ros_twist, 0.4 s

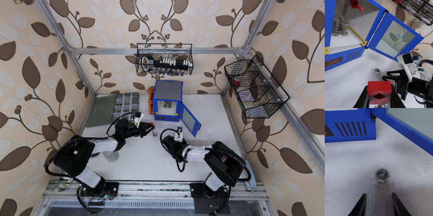R 295 -148 42, 78 -14 -61, -19 -98 -1, 37. L 321 22 157, 40 -90 -17, -74 -43 52, 28. Camera -127 -61 895, 63 2 -78, 1 -100 -2

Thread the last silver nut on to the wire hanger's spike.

right_twist: {linear: {x: 0.000, y: 0.001, z: 0.001}, angular: {x: -0.01, y: 0.00, z: 0.00}}
right_gripper: {position: 0.036}
left_twist: {linear: {x: 0.000, y: 0.000, z: 0.000}, angular: {x: 0.00, y: 0.00, z: 0.00}}
left_gripper: {position: 0.000}
